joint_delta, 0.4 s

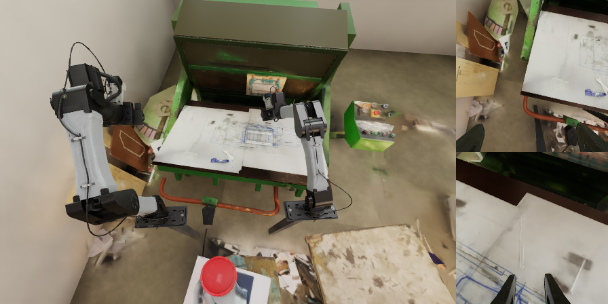R joints 7 150 98 -2 -10 -2, 579 -207 72, 56 24 -80, 25 -96 -11, 29. L joints 13 77 99 -84 6 11, 277 357 479, 48 0 -88, 1 -100 0, 92. Camera -149 30 1021, 46 -1 -89, -4 -100 -1

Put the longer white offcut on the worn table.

R507498501496492504501
